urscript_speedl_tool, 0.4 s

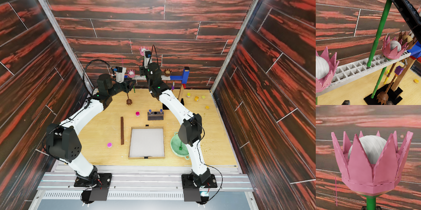R -69 419 678, -30 -13 95, 95 0 30, 8. L -145 514 606, 65 13 74, 75 -23 -62, 33. Camera 859, 2 78 63, 100 -2 0

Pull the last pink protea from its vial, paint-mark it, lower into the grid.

speedl(in_tool([-0.021, 0.001, 0.001, 0.00, -0.03, -0.01]), a=5) # right
rq_move(238) # right
speedl(in_tool([0.000, 0.000, 0.000, 0.00, 0.00, 0.00]), a=5) # left
rq_move(160) # left
